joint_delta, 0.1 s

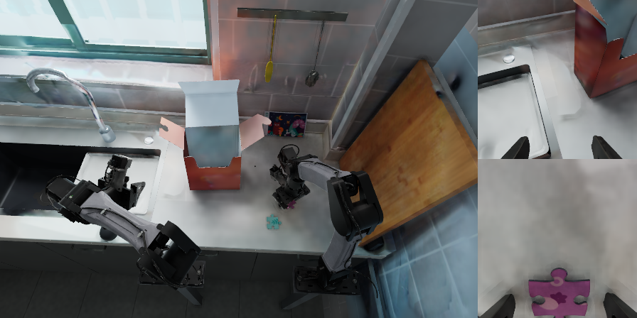R joints 21 102 60 -48 1 -15, 274 -142 13, -1 -1 -100, 59 -81 0, 77. L joints 63 64 61 -74 54 75, 205 360 231, 77 -26 -58, -31 -95 1, 53. Camera -171 42 967, 54 1 -84, 5 -100 2

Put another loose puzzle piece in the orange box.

R500500494509501499501 L500500500500500500499
